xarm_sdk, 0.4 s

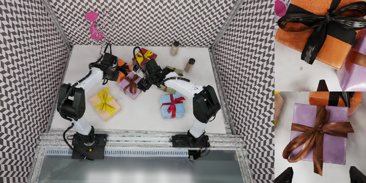R 326 -3 145, 30 45 -84, 83 -56 -1, 80. L 388 180 117, 42 -12 -90, -28 -96 0, 0. Camera -184 20 1004, 46 0 -89, 1 -100 0
right.set_servo_cartesian([325.8, -3.4, 144.9, -179.5, -32.6, 55.5])
right.set_gripper_position(723)
left.set_servo_cartesian([387.5, 180.2, 117.2, -179.9, -26.0, -16.0])
left.set_gripper_position(0)

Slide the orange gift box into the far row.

right.set_servo_cartesian([330.1, 6.1, 148.6, -179.9, -34.6, 55.4])
right.set_gripper_position(725)
left.set_servo_cartesian([418.8, 169.4, 152.0, -180.3, -35.3, -15.4])
